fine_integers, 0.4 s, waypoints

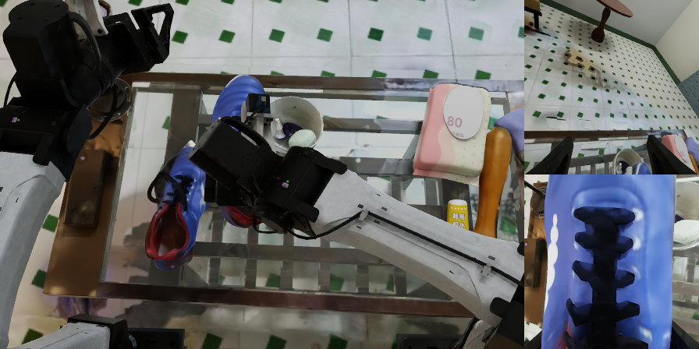R 255 69 178, 43 28 -86, 7 -96 -28, 82. L 424 196 328, 87 -33 -36, -16 -89 42, 73. Camera 0 0 869, 35 6 -94, 2 -100 -5
25468,6912,17792,-27809,-28,-6430,8151,42410,19573,32805,22720,1287,14245,7344

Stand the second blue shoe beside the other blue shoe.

20826,8272,13313,-31272,2033,-3055,4083,42604,19662,33005,22831,1140,14332,7444
